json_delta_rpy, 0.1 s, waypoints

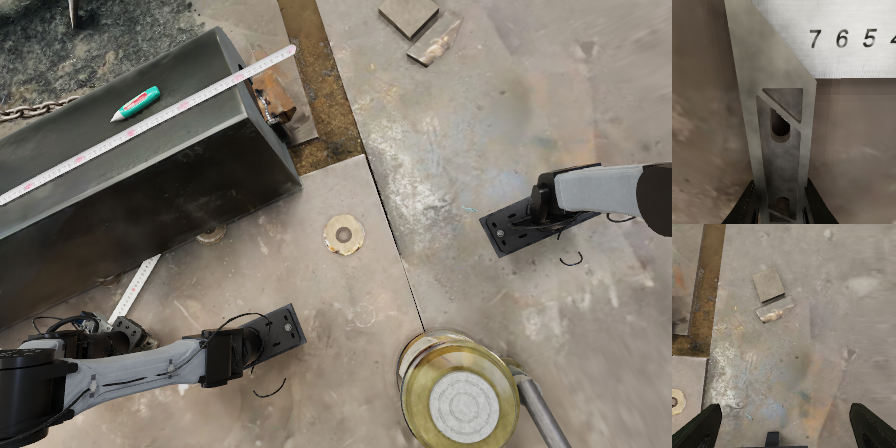R 271 -349 415, 48 -2 -88, -3 -100 1, 92. L 102 567 19, -5 6 -100, 61 -79 -8, 30. Camera -3 -10 855, 19 8 -98, -40 -90 -15

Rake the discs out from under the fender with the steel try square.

{"right": {"position": {"x": 0.1, "y": 0.0, "z": 0.1}}, "left": {"position": {"x": 8.6, "y": -39.9, "z": -1.6}, "rotation": {"roll": -0.6, "pitch": 0.1, "yaw": -1.6}, "grip": 0.29}}
